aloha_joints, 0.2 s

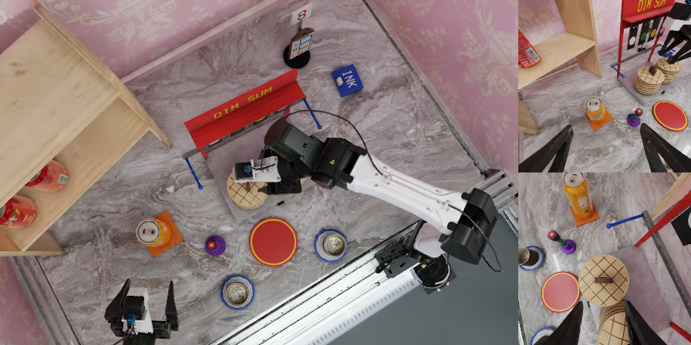R joints 31 95 80 -46 -20 -31, 321 -48 190, 23 53 -82, 92 -39 0, 50. L joints 17 40 44 -40 43 30, 238 258 258, 76 -48 -44, -56 -83 -5, 81. Camera 186 39 1144, 15 -9 -98, -51 -86 0
[0.290, 0.699, 0.765, -0.702, 0.746, 0.521, 0.87, 0.542, 1.650, 1.400, -0.808, -0.347, -0.550, 0.54]

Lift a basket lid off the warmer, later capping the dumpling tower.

[0.284, 0.726, 0.764, -0.748, 0.703, 0.505, 0.86, 0.544, 1.657, 1.388, -0.801, -0.340, -0.544, 0.52]
